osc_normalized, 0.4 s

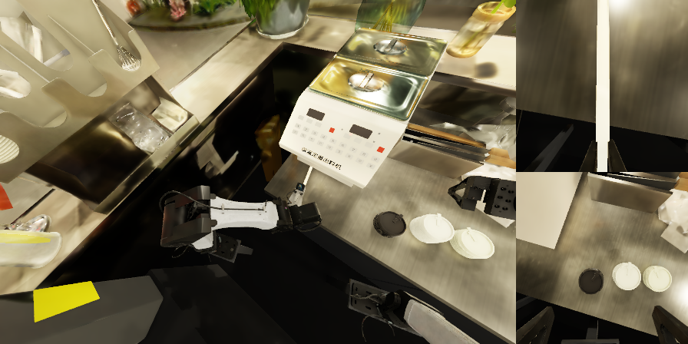R 277 -353 319, 47 -1 -88, 0 -100 1, 95. L 218 26 37, 45 -7 -89, -14 -99 1, 11. Camera 34 15 729, 40 27 -88, 30 -94 -15

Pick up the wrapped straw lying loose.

[0.000, 0.000, 0.000, 0.000, 0.000, 0.000, -1.00, 0.261, -0.006, -0.051, 0.003, -0.013, 0.052, 1.00]
